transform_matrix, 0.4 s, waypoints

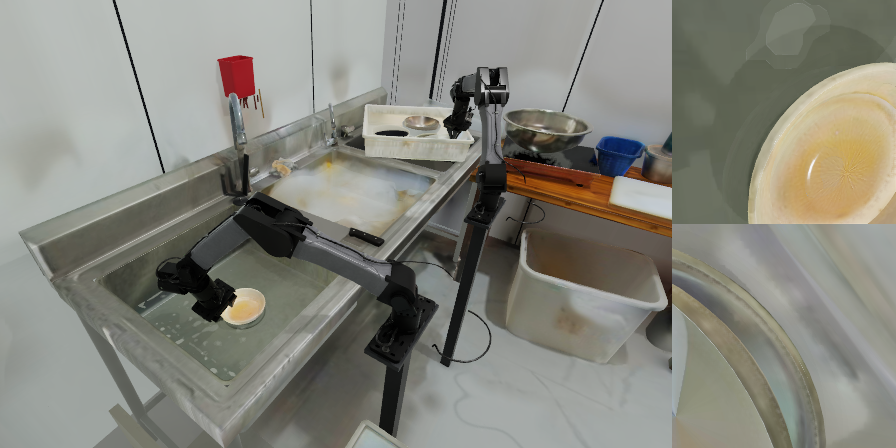R 271 -701 148, 10 -21 -97, -98 12 -13, 6. L 476 444 -53, 17 -37 -91, 0 -93 37, 40. Camera -193 848 707, 48 -68 -55, -82 -58 0
right matrix: -0.148 -0.984 0.103 0.271 -0.970 0.124 -0.211 -0.701 0.195 -0.131 -0.972 0.148; gripper: 0.006
left matrix: 0.985 0.004 0.174 0.476 0.068 -0.928 -0.366 0.444 0.160 0.373 -0.914 -0.053; gripper: 0.040

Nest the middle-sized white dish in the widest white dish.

right matrix: -0.166 -0.976 0.140 0.273 -0.964 0.131 -0.231 -0.698 0.207 -0.173 -0.963 0.153; gripper: 0.000
left matrix: 0.980 -0.008 0.201 0.481 0.067 -0.930 -0.362 0.446 0.190 0.368 -0.910 -0.078
